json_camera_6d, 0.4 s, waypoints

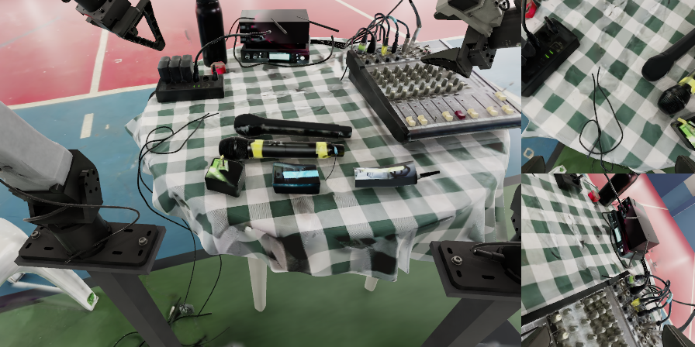R 304 -238 542, -61 -20 76, 29 -96 -2, 78. L -201 -235 537, 45 32 83, 70 45 -55, 91. Camera 412, -5 -73 -68
{"right": {"position": [0.304, -0.238, 0.542], "rotation": [-0.734, -0.213, -0.644, 0.294, -0.956, -0.018], "gripper": 0.078}, "left": {"position": [-0.201, -0.235, 0.537], "rotation": [0.557, -0.830, 0.021, 0.698, 0.454, -0.554], "gripper": 0.091}}

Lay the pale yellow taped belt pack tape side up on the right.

{"done": true}
